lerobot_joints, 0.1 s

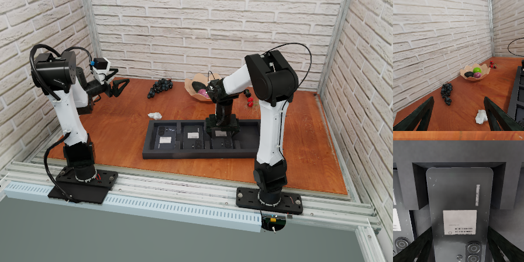R joints 34 98 58 -36 6 23, 291 -128 31, 24 4 -97, 18 -98 1, 78. L joints 21 88 24 75 58 5, 359 288 224, 79 -61 10, -58 -78 -24, 76. Camera -601 -174 701, 80 13 -59, 16 -99 0
{"right_j1.pos": 33.8, "right_j2.pos": 98.5, "right_j3.pos": 57.8, "right_j4.pos": -36.1, "right_j5.pos": 5.8, "right_j6.pos": 22.7, "right_grip.pos": 85, "left_j1.pos": 20.8, "left_j2.pos": 88.3, "left_j3.pos": 23.6, "left_j4.pos": 75.4, "left_j5.pos": 58.5, "left_j6.pos": 4.7, "left_grip.pos": 83}

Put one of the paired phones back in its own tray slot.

{"right_j1.pos": 33.5, "right_j2.pos": 98.3, "right_j3.pos": 58.5, "right_j4.pos": -37.0, "right_j5.pos": 5.8, "right_j6.pos": 22.5, "right_grip.pos": 40, "left_j1.pos": 20.8, "left_j2.pos": 88.3, "left_j3.pos": 23.6, "left_j4.pos": 75.4, "left_j5.pos": 58.5, "left_j6.pos": 4.7, "left_grip.pos": 84}
